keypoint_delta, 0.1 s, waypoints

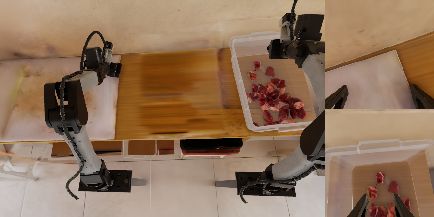R 382 688 485, 0 78 62, 100 0 -1, 39. L -314 849 547, 2 72 69, 95 20 -24, 93. Camera 872, -6 94 34, 100 7 0

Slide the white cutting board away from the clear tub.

R499499501497501499506501498 L479513500486506498494506489
